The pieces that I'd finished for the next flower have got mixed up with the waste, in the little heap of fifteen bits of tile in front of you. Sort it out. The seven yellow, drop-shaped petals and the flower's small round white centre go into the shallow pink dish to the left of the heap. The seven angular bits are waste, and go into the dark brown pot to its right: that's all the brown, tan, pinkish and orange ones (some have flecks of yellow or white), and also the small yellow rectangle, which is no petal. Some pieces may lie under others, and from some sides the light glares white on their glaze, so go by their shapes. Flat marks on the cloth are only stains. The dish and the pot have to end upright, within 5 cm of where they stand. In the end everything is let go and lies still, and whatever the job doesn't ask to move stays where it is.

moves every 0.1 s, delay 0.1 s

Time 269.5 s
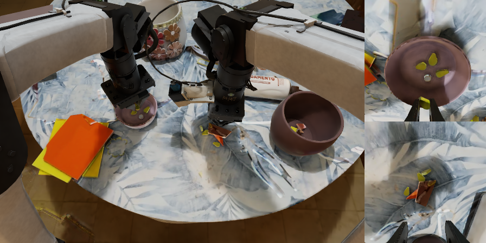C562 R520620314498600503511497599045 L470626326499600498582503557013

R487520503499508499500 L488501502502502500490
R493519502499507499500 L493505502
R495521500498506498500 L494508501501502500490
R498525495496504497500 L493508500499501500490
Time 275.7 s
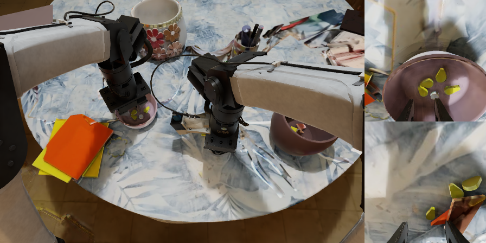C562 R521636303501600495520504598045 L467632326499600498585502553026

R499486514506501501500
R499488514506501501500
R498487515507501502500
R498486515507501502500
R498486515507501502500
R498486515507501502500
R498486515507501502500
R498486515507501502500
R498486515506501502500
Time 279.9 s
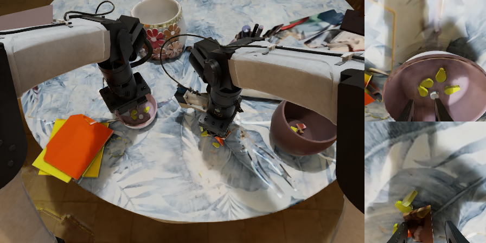C562 R521637315500600502548498587045 L467632326499600498585502553026

R500507495
R498493500500499501500
R495479505503499503500
R495476505503499503500
R494472506504499503500
R494476506504499503500
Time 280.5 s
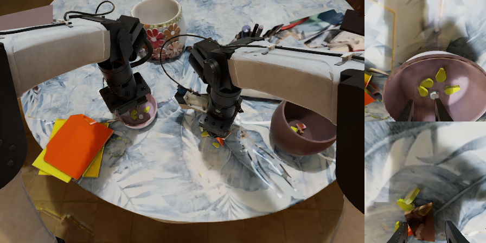C562 R521637314501600500548499588045 L467632326499600498585502553026

R493480507504500503500
R495483506504500503500
R495485505503500503500
R496487504502500502500
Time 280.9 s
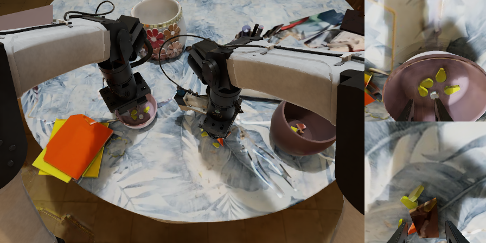C562 R521637313502600499548500588045 L467632326499600498585502553026

R497490502
R497489503
R497489503
R497488503
R497489503
R497489503
R497489503
R498489503
R498489503
R498489503
R498490503
R498492503
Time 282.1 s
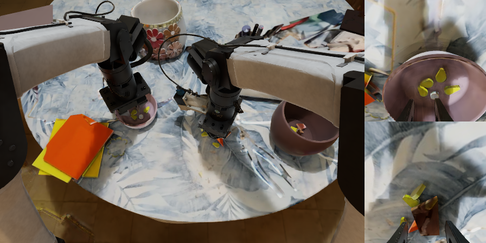C562 R521635313501600500548499588045 L467632326499600498585502553026

R498496503
R498498502
R498498503
R499498503
R499498502
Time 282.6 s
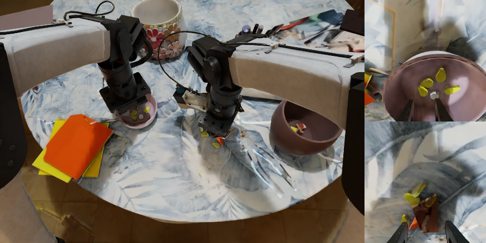C562 R520634313500600501548499588045 L467632326499600498585502553026

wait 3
R504503502499505500500
R508506503499509500500
R507506502499509500500
R505509501499507499500
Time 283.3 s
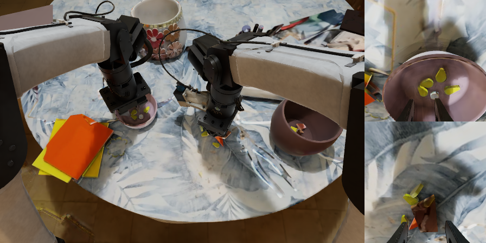C562 R520634314500600501551499586045 L467632326499600498585502553026

R502512497499504499500
R500515496498502499500
R499517495498500499500
R500519493497500498500
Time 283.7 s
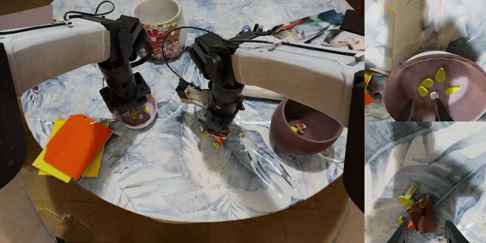C562 R520634315499600502554499584045 L467632326499600498585502553026

R502520492497500498500
R503521490496500497500
R504521488495500497500
R504520488495500497500
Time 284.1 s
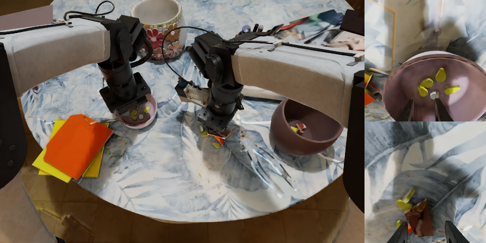C562 R520634316498600504554498584045 L467632326499600498585502553026

R504520488495500497500
R504520489495500497500
R504520489495500497500
R503517490495500497500
R502511494497500498500
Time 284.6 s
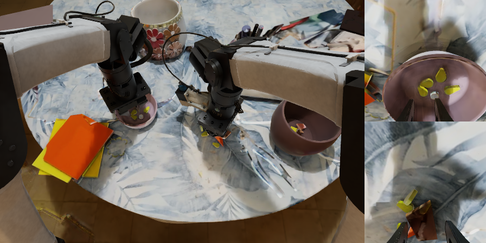C562 R520637314499600501554499584045 L467632326499600498585502553026

R501504498
hold
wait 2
R501502500
R501503500
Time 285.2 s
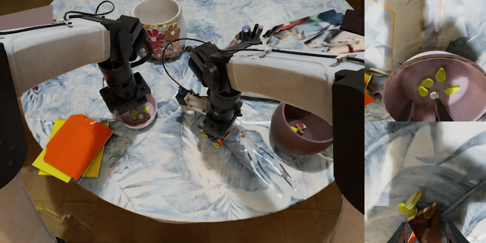C562 R521639313500600500554500584045 L467632326499600498585502553026

R501503500500500500460 L500498502
R501502500500500500460 L500496504501499500500
R501502499500500500472 L501495505
R501501499499500500472 L501498503
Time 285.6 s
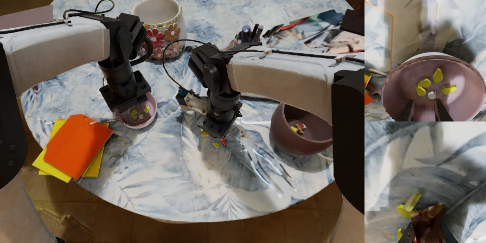C562 R521639313500600500554500584029 L468632327499600500585501553026

R501501499499500499472
hold
hold
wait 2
R499494503502500501490 L500495500499500500517
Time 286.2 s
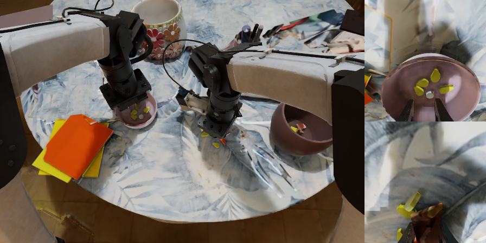C562 R521639313500600500554500584029 L468631328499600500585500553026

R496486508504500502490 L500490501499500501517
R496477508504500502490 L501480503502508500496
R495468510506500503490 L501473504505515499491
R501456513507503504490 L503475502504521500500
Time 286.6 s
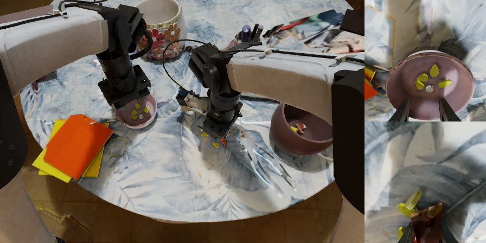C562 R521639312501600499554501584029 L468627328499600499586501551035

R507445515508507504490 L506477501505524500500
R506446516509507505490 L505485501504521500500
R512445518510508505490 L514489494502521500500
R517446512509507504490 L523489491501521500500
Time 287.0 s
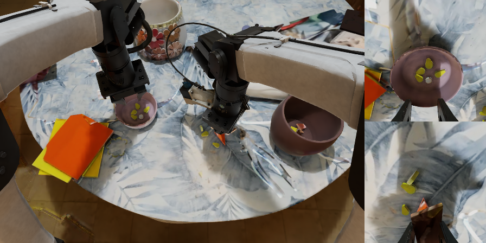C562 R523630312501600498557501582029 L469622328500600502594500535032

R519447510508507504490 L528487490502520500500
R521444511509507504490 L530494490501520500500
R522444511509507504490 L530501488500520501500
R522447510509506503490 L528506488499519501500
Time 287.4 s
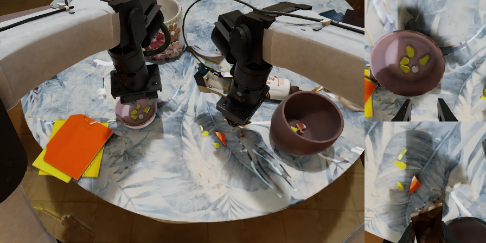C562 R531620312501600497564501577029 L477620324500600502599500516032

R525448509510505503490 L529508488498519502500
R528449507509505503490 L529508488498519502500
R528452506509504503490 L528510489498518502500
R532463504509504502490 L527511487498518502500
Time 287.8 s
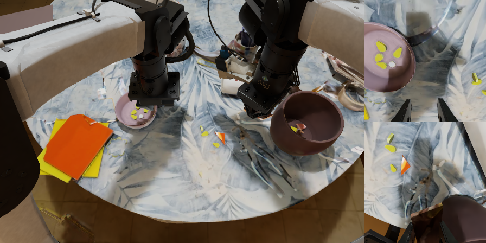C562 R540610312501600497570501571029 L488620320500600502600500497032

R537474500507503501490 L528510487498519502500
R539481496505503501490 L527509488498519502500
R542485494503503500490 L529509488499519502500
R543488494503502500490 L529510487499520502500
